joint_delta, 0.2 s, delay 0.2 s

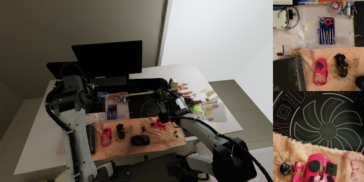R joints 15 74 42 -31 -2 0, 287 -127 75, 43 15 -89, 28 -96 -3, 14. L joints 13 77 98 -84 6 12, 270 258 299, 46 1 -89, 0 -100 -1, 94. Camera -49 63 804, 62 -4 -79, -9 -100 -2

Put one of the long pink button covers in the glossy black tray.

R687407352532669793505
